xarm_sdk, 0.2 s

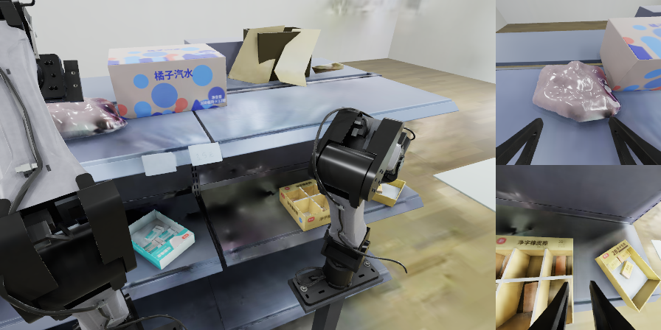R 218 -416 109, 74 -15 -65, -3 -98 20, 31. L 271 268 433, 85 0 -52, -2 -100 -2, 92. Camera -312 118 583, 79 -32 -52, -37 -93 0
right.set_servo_cartesian([218.1, -415.8, 108.6, 163.3, -47.2, 10.8])
right.set_gripper_position(289)
left.set_servo_cartesian([270.7, 268.2, 433.3, -177.4, -58.5, -3.3])
left.set_gripper_position(850)

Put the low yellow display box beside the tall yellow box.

right.set_servo_cartesian([214.3, -418.0, 127.3, 157.2, -47.3, 16.7])
right.set_gripper_position(296)
left.set_servo_cartesian([270.7, 268.2, 433.5, -177.4, -58.5, -3.3])
